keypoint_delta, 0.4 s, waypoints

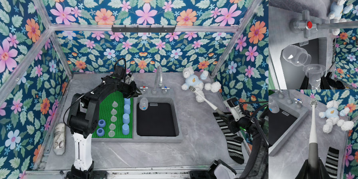R 437 613 348, -23 63 75, 87 -21 44, 19. L 39 704 543, 77 63 15, 64 -77 -3, 18. Camera 856, 1 77 63, 100 -1 0

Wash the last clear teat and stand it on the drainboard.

R500500500516496508484504492 L458486508480523515497501495
